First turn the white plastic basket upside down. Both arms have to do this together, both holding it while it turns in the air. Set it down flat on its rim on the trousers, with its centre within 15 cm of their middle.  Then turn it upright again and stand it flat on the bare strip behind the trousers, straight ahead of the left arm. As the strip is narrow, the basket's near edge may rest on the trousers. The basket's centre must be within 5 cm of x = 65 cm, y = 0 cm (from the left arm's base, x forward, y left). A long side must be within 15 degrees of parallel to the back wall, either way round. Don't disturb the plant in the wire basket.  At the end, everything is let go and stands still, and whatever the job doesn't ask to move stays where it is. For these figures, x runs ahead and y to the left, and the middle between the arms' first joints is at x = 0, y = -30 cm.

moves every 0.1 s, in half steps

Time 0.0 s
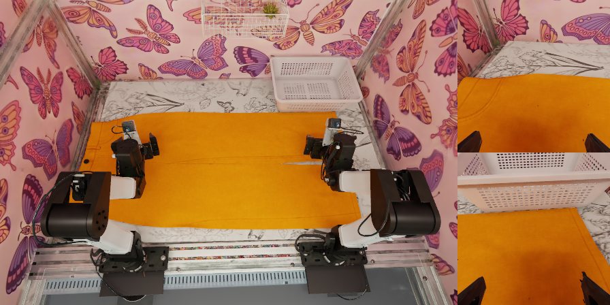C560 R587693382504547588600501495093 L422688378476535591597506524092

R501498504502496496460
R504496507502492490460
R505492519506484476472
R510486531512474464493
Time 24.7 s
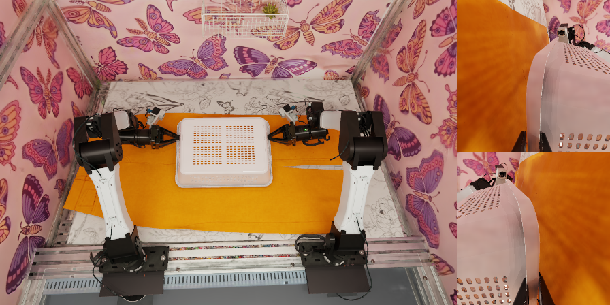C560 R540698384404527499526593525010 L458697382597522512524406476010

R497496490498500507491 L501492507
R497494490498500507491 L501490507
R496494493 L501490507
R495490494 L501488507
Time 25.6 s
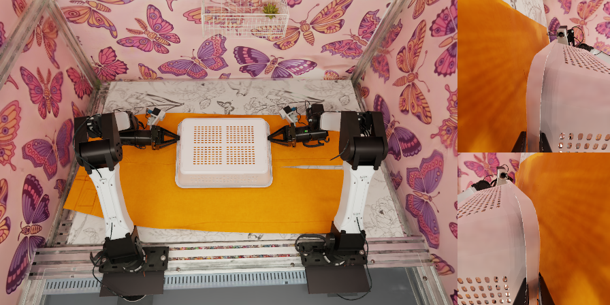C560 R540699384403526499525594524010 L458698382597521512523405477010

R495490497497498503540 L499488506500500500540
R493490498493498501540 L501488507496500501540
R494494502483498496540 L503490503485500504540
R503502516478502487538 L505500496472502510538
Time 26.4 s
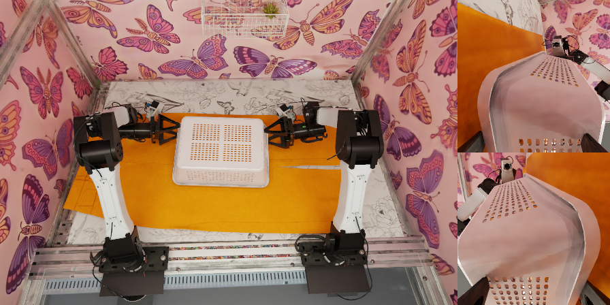C560 R537694383402521493520597509086 L458693388597520514522404484085

R518530519473504473500 L501530476457506523500
R526532515480504470500 L494532474462506524500
R541536518484506459500 L480538470468504527500
R555538522486508449500 L467538470470504533500
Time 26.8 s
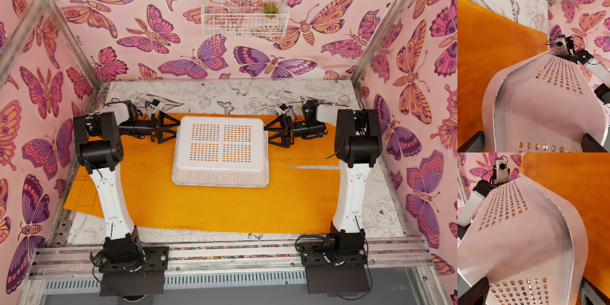C560 R537693384403523492523597502086 L458692389596524513525404490085

R565536537488510442500 L463538471473504536500
R570532546491512440500 L457536473475504539500
R569528549495512444500 L463534471477504535500
R564530543495512450500 L472532469477506532500
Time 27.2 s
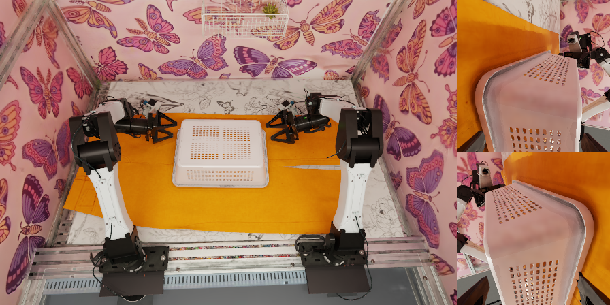C560 R541693388408538492538592499086 L453694389593533513535406493085

R554532530494510458500 L482528469478506526500
R548532523493508464500 L487526469480506522500
R544532521496508470500 L487526469480506519500
R544532521497508471500 L487524469480506519500
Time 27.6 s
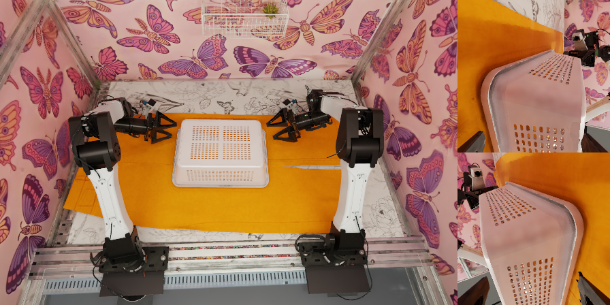C560 R542693388410543491543590497086 L453694389593536512537407493085

R542532522498508473500 L488524471480506519500
R542530522498508473500 L490522472483506517500
R538530520498508476500 L491520476486504514500
R529530513498504478500 L492516481489504512500
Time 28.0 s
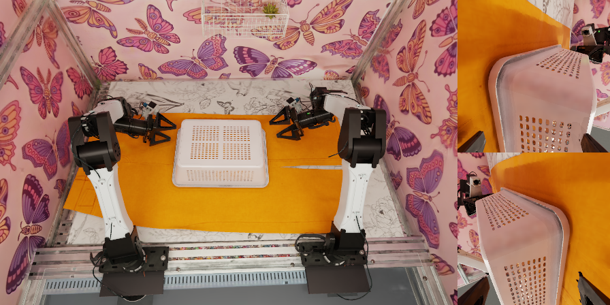C560 R546694391412547494548588495086 L452696386591541508542409499085

R517530504499502483500 L494512487494502508500
R508524501500500487500 L496508493497502505500
R504518499501500492500
R502512499
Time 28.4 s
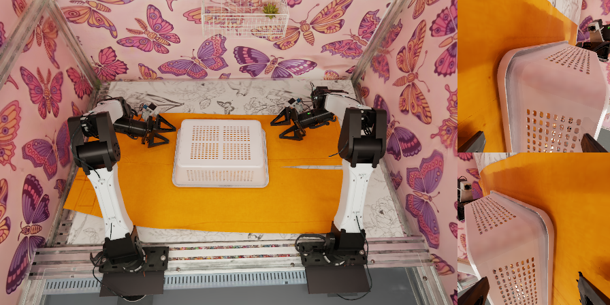C560 R548697391415553495553585494086 L451697385589545506545411501085

R499508496
R498504494
R498502494
hold
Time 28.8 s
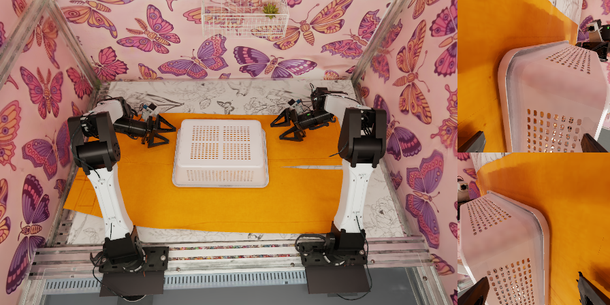C560 R548698391416554495554584494086 L451697385589545506545411501085

R498496501
R498496501
R498496501
R500496500
R500496500
R497496500
R497496500
R498496501
R500496500
R497496500500498503474 L500498503502500499460
R496496498500498503474 L498498501500500500460
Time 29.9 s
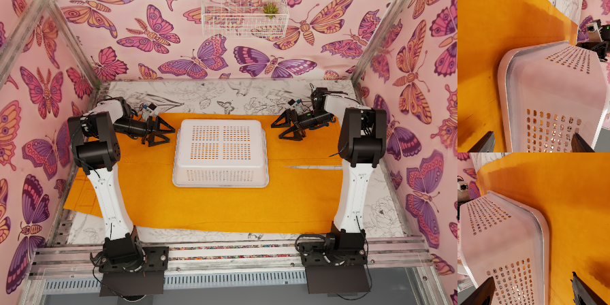C560 R548698391416554495554584494075 L451697385589545506545411501068

R493496498500498503485 L493500504501500504460
R490496498 L488502505501500507460
R486496496501496502500 L487504506499500511462
R479498494501494502500 L484508508500498516483
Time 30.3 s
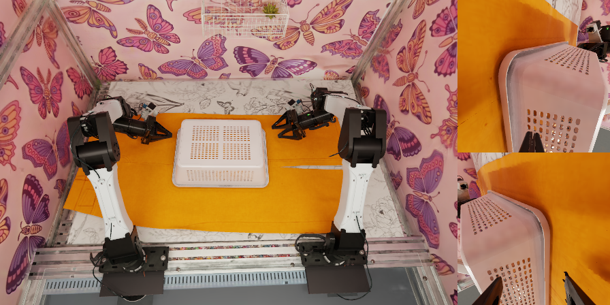C560 R547698391416553495554584494060 L450697385589545507546411500000

R474498491500492500500 L490514506498498520500
R471498490501492502500 L494516505498498523500
R471498490501492502500 L504522502496498524500
R474498491500492500500 L510528497495498522500
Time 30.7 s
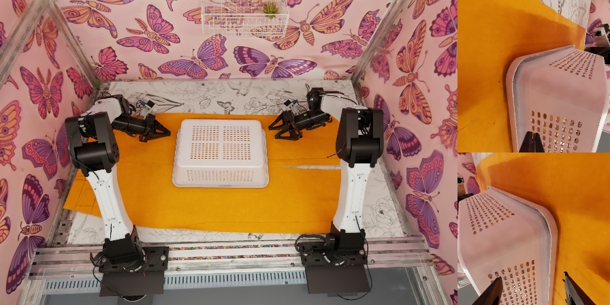C560 R544698390416553492554584496060 L449697387585552509552415499000

R474498491501492502500 L522540495493500516500
R474498491500492500500 L527546498493500514500
R470498489501492502500 L528544500495500509500
R468496487501490502500 L528538500495498509500
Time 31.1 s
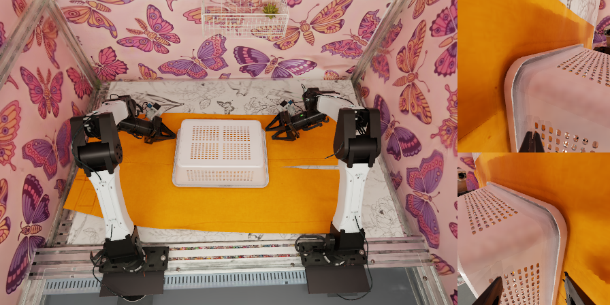C560 R541698388416553489554584497060 L454701386583555508555417499000

R467498486500490500500 L528530500495498507500
R467498486500490500500 L527520501496498508500
R477498491501492502500 L518514503498498507500
R485498494 L510510502498498507500
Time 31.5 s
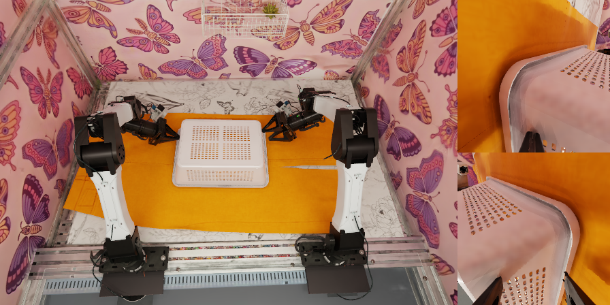C560 R538698387416553487554584499060 L456703386582556508556417500000

R485498494 L510512499
R485498494 L510512497
R485498494 L512512495
R485498494 L510512494
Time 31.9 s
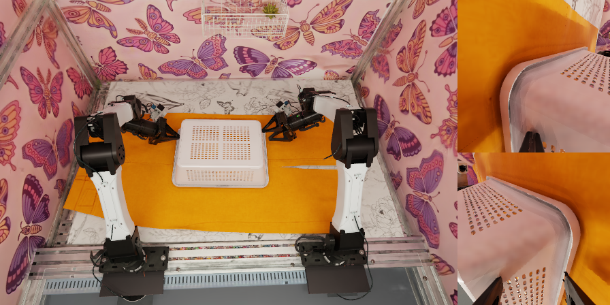C560 R538698387416553487554584499060 L456703387582557509557418501000

R485498494 L510512494
R486498496 L509512495
R487498497 L509512495
R489500496 L510510494
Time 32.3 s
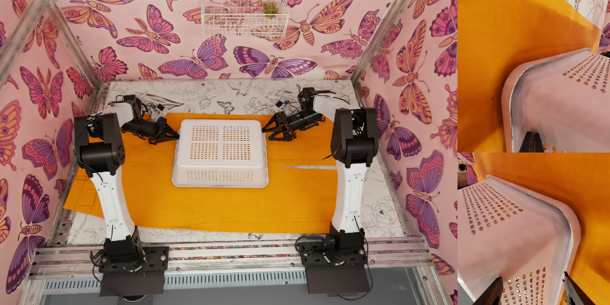C560 R538697387417553487554584499060 L456703387581558509558419501000

R489500496 L510508494
R489500496 L510508494
R489500496 L510508494
R489500496 L510506494
R489500496 L510506494
R489500496 L510508494
R489500496 L510506494
R489500496 L510506494
R491498495500500500532 L510506494
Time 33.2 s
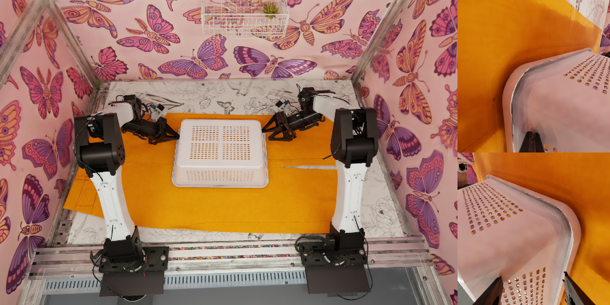C560 R538697387417553487554584500060 L456703387580559509559419501000

R492496496500504497532 L510506494
R491490495500502497519 L513508494
R491484492502502496500 L518506493498504494500
R489474493501500502500 L518506493498504494500
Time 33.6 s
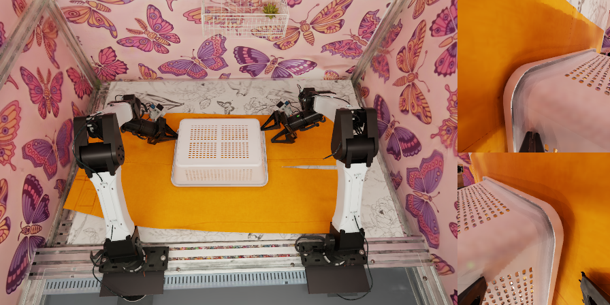C560 R539699387417555487556583498091 L455703387580560510560420501000

R485466492501500507500 L518506493498504494500
R479460494501498517500 L518506493498504494500
R474452493501498526500 L518506493498504494500
R466448494500498537500 L518506493498504494500
R462448495502498546500 L518506493498504494500
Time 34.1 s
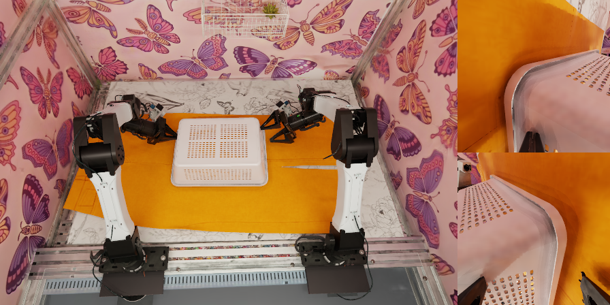C560 R538696387414549487550587498091 L455703388579560510560420501000

R462454495501498548500 L519506492496504493500
R463466497500498547500 L519506492496504493500
R471478496498498541500 L521506491495504494500
R476486496498498535500 L521504491495504494500
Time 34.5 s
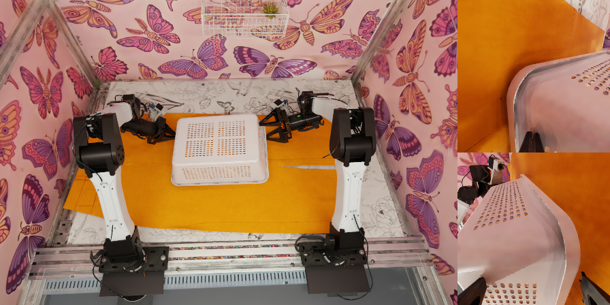C560 R534692387406530487530595499091 L455703388579560511561420501000

R482490497499498521500 L521504491496504493500
R486492496500498513500 L521504491496504493500
R492494496 L521504491496504493500
R495498497 L519502489495504491500
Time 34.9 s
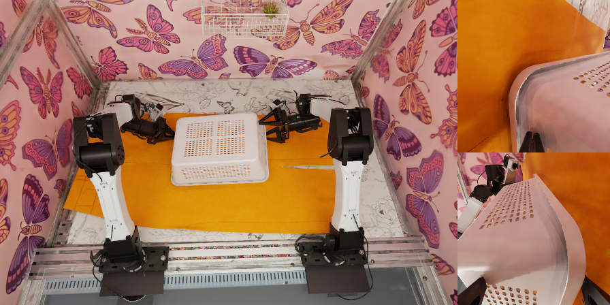C560 R532690387403522486522598499091 L455704388579561511561421500000

R496504495 L521502488495504491500
R497508497 L521502488494504492500
R499508496 L521502488494504492500
R499508496 L521502488494504492500
R499508496 L521502488494504492500
R499508496 L521502488494504492500
R499508496 L521502488494504492500
R500508497 L521502488494504492500
R499508496 L521502488494504492500
R505510496499500496495 L508502488494504492508
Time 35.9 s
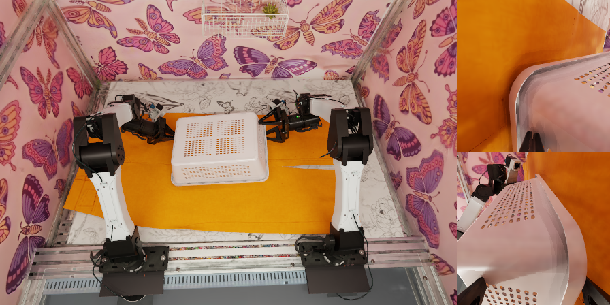C560 R532689387403521486521598500091 L455704388579561511561421500000

R509510495499500496495 L494502490494504492500
R512510495499500496495 L495502488494504492500
R516512494499500496495 L495502488494504492500
R522512495498500494495 L497502490492502491500
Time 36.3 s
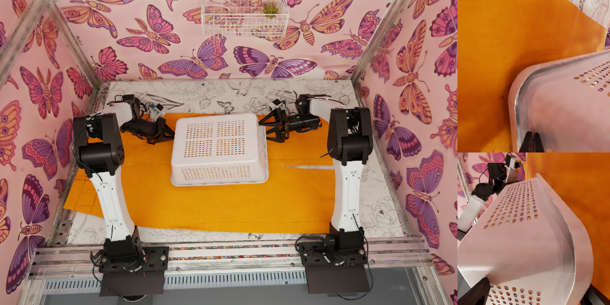C560 R532689386403521486521598500083 L454704387579561510561421499000

R524512498498502494495 L498502491492502491500
R524510501499502496495 L498502494492500491500
R524508504499502496495 L499502496492500491500
R522508505499502496495 L499502496495500491500
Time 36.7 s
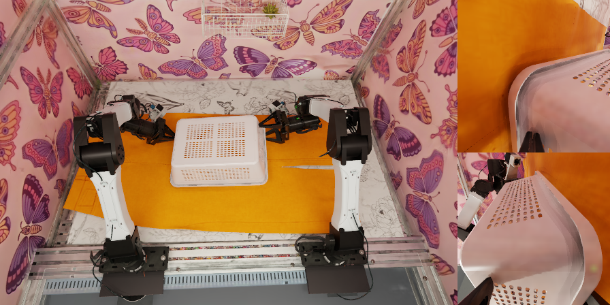C560 R532690385403520485521598500078 L454704387579560509561421500000

R524506506498504494495 L499502496496500493500
R522506505498504494495
R522506505498504494495
R522506505498504494495
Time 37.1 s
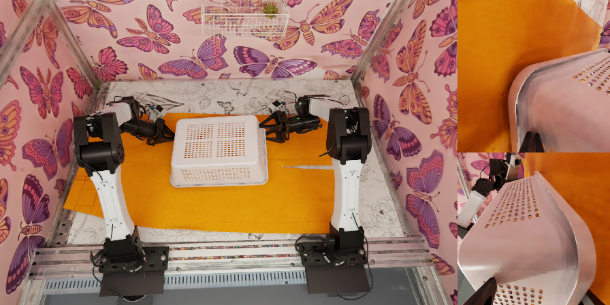C560 R532690385403521484521598500071 L454704386582557508558418501000

R519504505499504496495
R517502504499504496495
R510498502499504498495 L498500504
R507496502498502501495 L497500505
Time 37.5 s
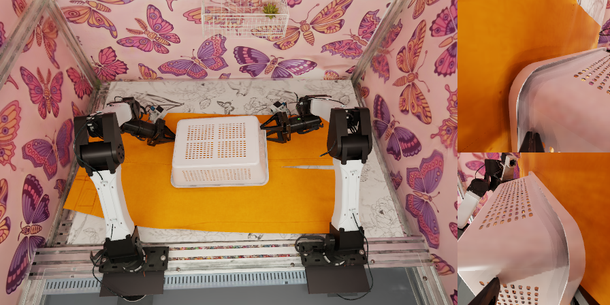C560 R534692385404524484524597499065 L455704386582557507557418502000

R504494502500502503495 L497500505
R500490503501502502495 L495500504
R500490503503502503495 L495500504
R500490503503502503495 L495500504
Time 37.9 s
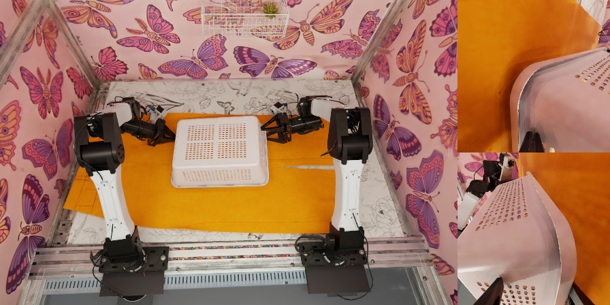C560 R534692385404524485524597498059 L455704386582557507557418502000

R500488503503500503495 L495500504
R497488503503500503495 L495500504
R497488503503500503495 L495500504
R497488503503500503495 L495500504
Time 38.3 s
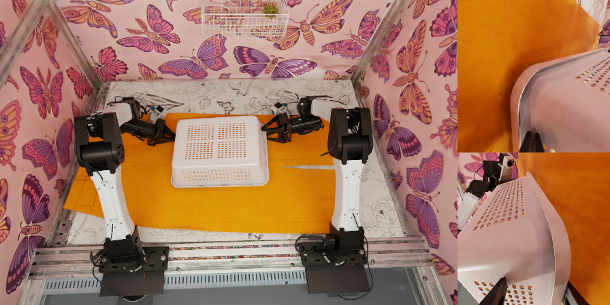C560 R534693385404524485524597498052 L455704386582557507557418501000

R498488504503500503495 L497500503
R498488504503500503495
R500488503503500503495
R500490503503500503495
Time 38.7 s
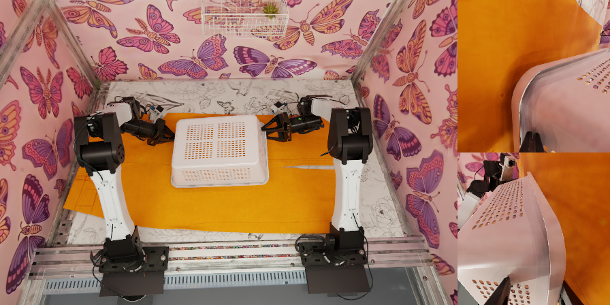C560 R534692385404524485524597499045 L455704386581558507558418501000

R498494501501500502495
R498494501501500502495
R498496501501500502495
R501496502501502502495
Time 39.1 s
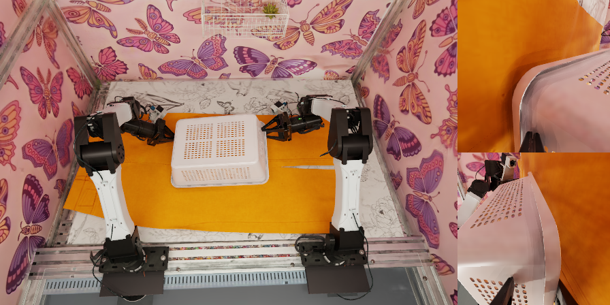C560 R534691386404523485524597499038 L455704386581558507558419501000

R500498500501502502495
R500498500501500502495
R499498498500500500495
R499500498500500500495
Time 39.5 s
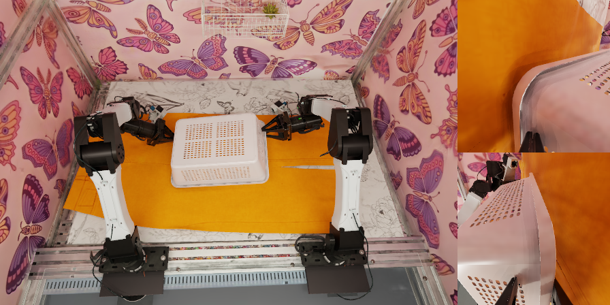C560 R534691386404523485523597500032 L454704386581558507558419501000

R500500500500500500495
R502500499500500500495
R502502499499500498495
R500502497499500498495
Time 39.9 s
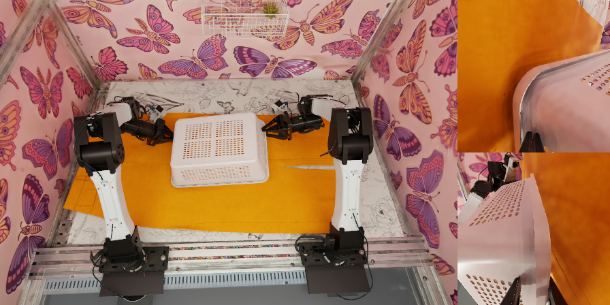C560 R534691386404522486522597500025 L454704386581558507558419501000

R500502497499500498495
R500504497499500498495
R502506499499500498495
R500506500499500498495
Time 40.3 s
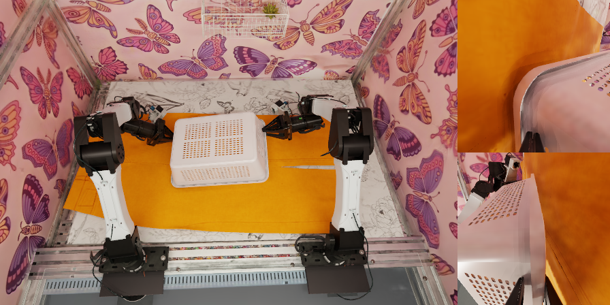C560 R535690386403522486522598500019 L454705386581558507558419501000

R500506500499500498495
R500506500499500498495
R502504499499500498495
R500504497499500498495
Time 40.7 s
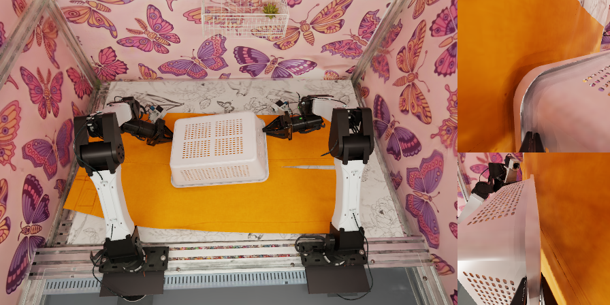C560 R535691386403522486522597499014 L454705386581558507558419501000

R499504498499498498495
R499502498500498497495
R499500498500498497495
R499502498499498498495
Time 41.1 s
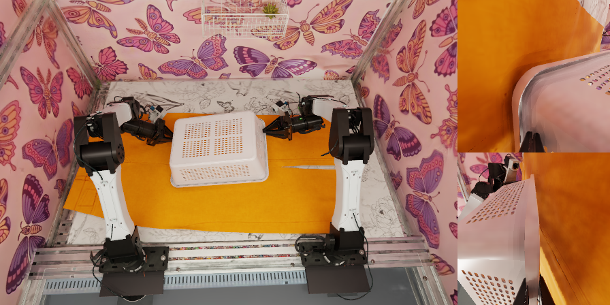C560 R535691386403522486522597499010 L454705386581558507558419501000

R499500498499498498495
R497496500500500500490 L486492499507498505490
R496492498500504500491 L470488499513496510500
R492478499501506502491 L441478492526494522500
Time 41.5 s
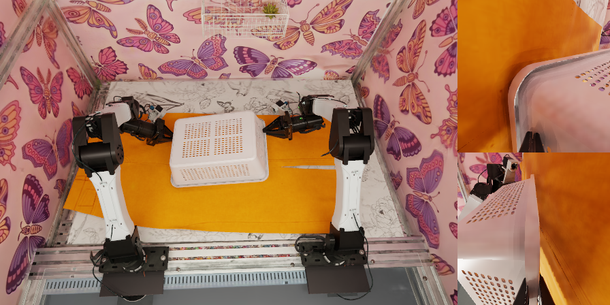C560 R535690386403522487523597499010 L454703386581558509559419500000

R490462501501508502491 L417474491538490533500
R484440506501510504491 L398472486546488542500
R480422507502510509491 L393474487550486547500
R474404509512510514491 L399476482549486550500
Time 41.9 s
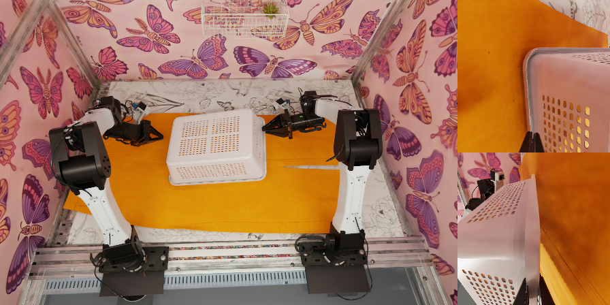C560 R533685385404526490527596499010 L441695381571566527570429490000

R468388511523506518491 L402478480549484553500
R461378512535504520491 L406476474548482554500
R455374514545500523491 L406472472547480557500
R451380513568494522491 L409470466546478558500
